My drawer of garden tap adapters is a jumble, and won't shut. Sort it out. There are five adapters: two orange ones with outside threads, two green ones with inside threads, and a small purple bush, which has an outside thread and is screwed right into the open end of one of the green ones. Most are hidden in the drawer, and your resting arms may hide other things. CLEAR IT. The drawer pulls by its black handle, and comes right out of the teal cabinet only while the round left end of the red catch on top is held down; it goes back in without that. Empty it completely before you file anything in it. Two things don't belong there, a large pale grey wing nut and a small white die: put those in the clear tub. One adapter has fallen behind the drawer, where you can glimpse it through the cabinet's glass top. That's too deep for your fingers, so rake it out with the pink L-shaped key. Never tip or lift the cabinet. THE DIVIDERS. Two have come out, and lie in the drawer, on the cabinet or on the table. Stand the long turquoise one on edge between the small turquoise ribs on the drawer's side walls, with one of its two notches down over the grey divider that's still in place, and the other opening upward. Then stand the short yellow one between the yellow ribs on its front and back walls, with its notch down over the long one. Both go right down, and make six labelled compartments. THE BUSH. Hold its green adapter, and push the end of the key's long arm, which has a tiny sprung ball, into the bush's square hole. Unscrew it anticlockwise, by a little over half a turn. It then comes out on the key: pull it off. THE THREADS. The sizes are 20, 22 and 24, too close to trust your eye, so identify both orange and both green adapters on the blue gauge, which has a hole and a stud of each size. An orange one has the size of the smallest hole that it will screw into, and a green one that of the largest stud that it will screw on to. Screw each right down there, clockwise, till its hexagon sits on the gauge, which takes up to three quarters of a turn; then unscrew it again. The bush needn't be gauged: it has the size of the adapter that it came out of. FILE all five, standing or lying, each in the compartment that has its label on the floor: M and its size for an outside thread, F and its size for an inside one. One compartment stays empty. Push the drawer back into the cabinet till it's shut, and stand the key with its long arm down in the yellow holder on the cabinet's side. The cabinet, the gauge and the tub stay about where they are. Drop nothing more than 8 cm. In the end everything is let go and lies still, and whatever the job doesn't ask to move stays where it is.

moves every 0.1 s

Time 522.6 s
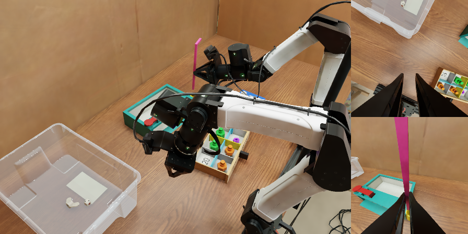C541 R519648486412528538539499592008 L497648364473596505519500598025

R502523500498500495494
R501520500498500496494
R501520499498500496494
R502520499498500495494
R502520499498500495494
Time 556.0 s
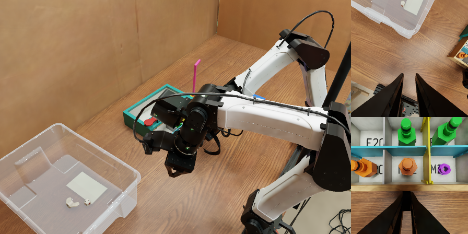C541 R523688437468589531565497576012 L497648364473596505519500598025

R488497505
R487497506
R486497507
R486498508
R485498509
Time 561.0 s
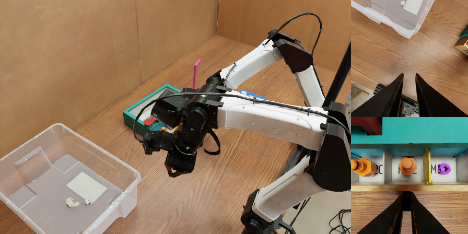C541 R511688447468590529566499575012 L497648364473596505519500598025

R492502507
R492502507500499499490
R492502507
R492502507
R492502507
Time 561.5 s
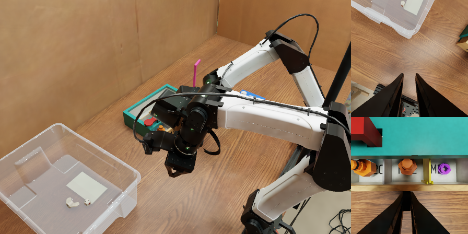C541 R509687449468590529566499575012 L497648364473596505519500598025

R493502506
R493503507
R492502507
R492502507
R492502507
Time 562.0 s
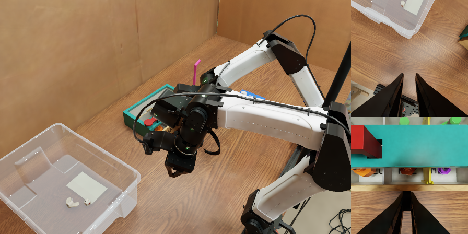C541 R506687451468590529566499575012 L497648364473596505519500598025

R492503507
R492503506
R492502506
R493503506500499499490
R492503506
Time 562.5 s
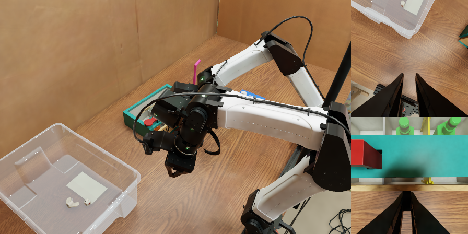C541 R504687454469590529566498575012 L497648364473596505519500598025

R492503506
R492503506
R493503506
R493503506
R493503505
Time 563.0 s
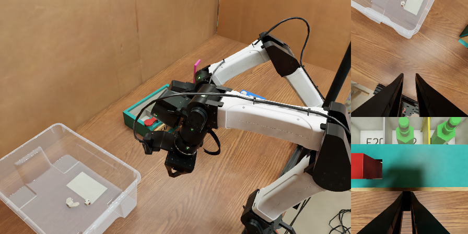C541 R502687455470591529566498575012 L497648364473596505519500598025

R491503507
R490503508
R488503510
R486503511
R484503513
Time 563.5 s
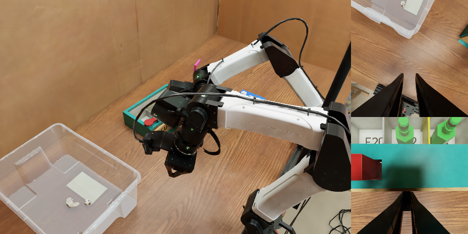C541 R502687455472592528566497575012 L497648364473596505519500598025

R500500500500500500490
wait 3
R499501501
R498503501501500502490
R498504500501499503490
R498505500501499503490
R497506501501499503490
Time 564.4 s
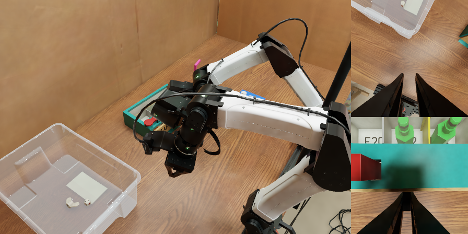C541 R502687455472592528566497575012 L497648364473596505519500598025

R496506502501499503490
R495506503501499503490
R494506504501499503490
R493506505501499503490
R491506506501499503490
R490506507501499503490
R489506508501499503490
R487506509501499503490
R486506510501499503490
R486505510501499503490
R486506510502499503490
R486506510502499503490
R486506510501499504490
R486506510501499504490
R486506510502499503490
R486506510502499503490
R486505510501499504490
R500500500500500500490
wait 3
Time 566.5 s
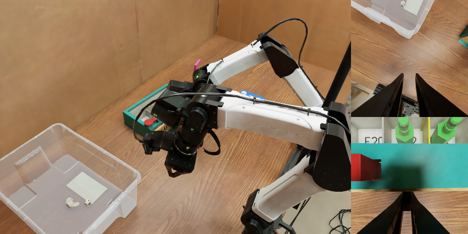C541 R502687455472592528566497575012 L497648364473596505519500598025

R498500501500500501529
R499500501500500501529
R500501500500500500520
R506506499
R505506499
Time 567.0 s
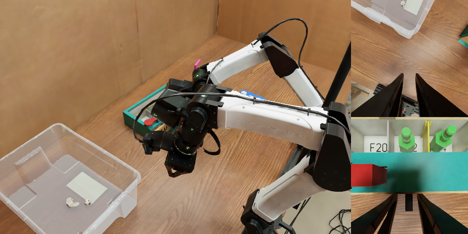C541 R501686456470591529566498575039 L497648364473596505519500598025

R505506499
R505506499
R505506499
R505506499
R505506499
R505506499
R504505499
R503504499
R502503499
R501503499
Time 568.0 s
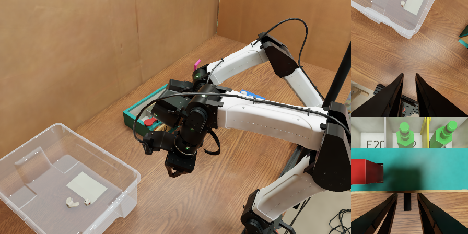C541 R502687455471591529566497575039 L497648364473596505519500598025

R501502499
hold
hold
R503482496
R506464492
R510453487
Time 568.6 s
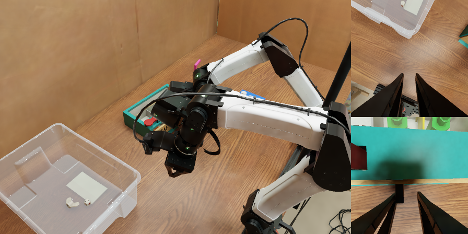C541 R507687455479594528566492575039 L497648364473596505519500598025

R507442483500500509500
R512440476500500509500
R520448470500500506500
R523455468501501504500
R523457469501502504500
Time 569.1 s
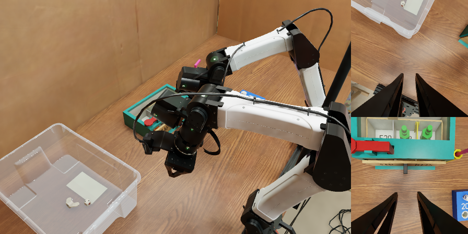C541 R514669447474593527565496576039 L497648364473596505519500598025

R513467480501503505500
R504478491502503505500
R500488499502503504500
R500492500502502503500
R499492499502501502500
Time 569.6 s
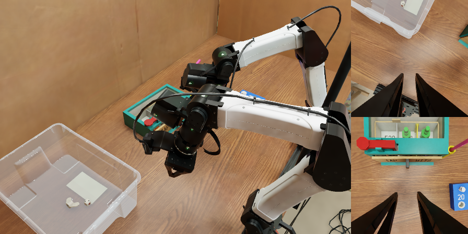C541 R517663442473592527566497575039 L497648364473596505519500598025

R499492499502501502500
R499492499502501503500
R498492499501501503500
R498493499
R498496499
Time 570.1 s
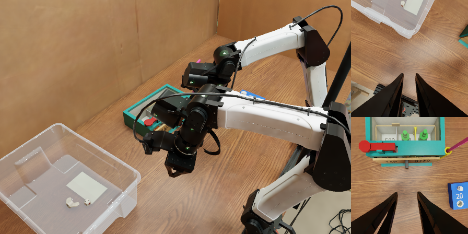C541 R518661442472592529567497574039 L497648364473596505519500598025

R498499499
R498499499
hold
R498499500
hold
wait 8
